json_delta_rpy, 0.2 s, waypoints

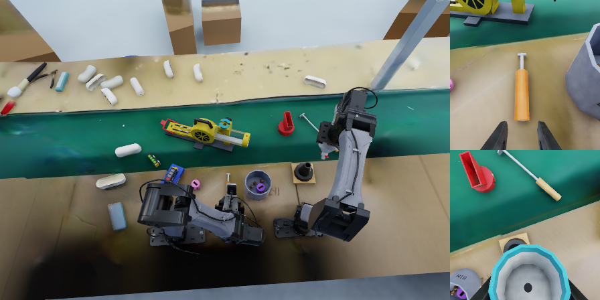R 236 -321 233, 35 -14 -93, -35 -94 1, 56. L 108 33 47, 81 -3 -58, -9 -99 -8, 30. Camera -193 49 982, 48 -1 -88, -6 -100 -2

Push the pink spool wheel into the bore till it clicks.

{"right": {"position": {"x": 0.5, "y": -0.2, "z": 0.2}, "rotation": {"roll": -0.1, "pitch": -0.1, "yaw": 0.1}, "grip": 0.16}, "left": {"position": {"x": -2.5, "y": 16.1, "z": 8.6}, "rotation": {"roll": 11.8, "pitch": 16.9, "yaw": -7.1}, "grip": 0.40}}
